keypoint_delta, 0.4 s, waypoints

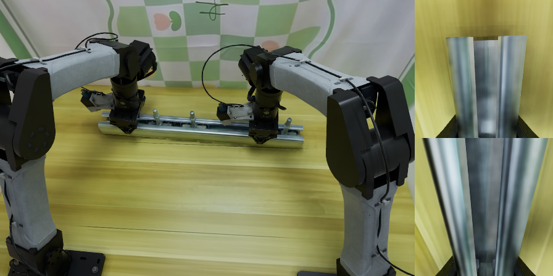R 122 662 406, 1 100 -1, 12 1 99, 53. L -230 664 444, -17 99 0, 12 2 99, 53. Camera 695, -2 86 51, 100 3 0

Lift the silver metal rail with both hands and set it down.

R501445498498503556490498476 L502443508502495483511503564
